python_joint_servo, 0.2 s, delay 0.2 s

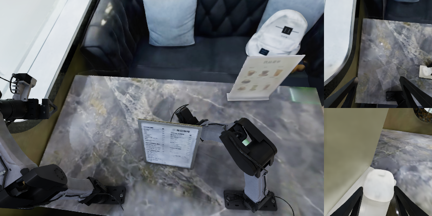R joints 39 117 58 1 -61 -57, 211 62 35, -37 84 -40, 91 41 2, 67. L joints 41 90 110 -88 19 37, 276 479 293, 46 -3 -89, 0 -100 3, 92. Camera 5 -5 847, 44 7 -89, 3 -100 -6
right.servo_j([0.689, 2.048, 1.019, 0.010, -1.073, -0.995])
right.gripper.move(0.067)
left.servo_j([0.712, 1.578, 1.914, -1.542, 0.336, 0.643])
left.gripper.move(0.092)

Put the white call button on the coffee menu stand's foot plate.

right.servo_j([0.691, 2.081, 0.984, 0.081, -1.054, -0.963])
right.gripper.move(0.056)
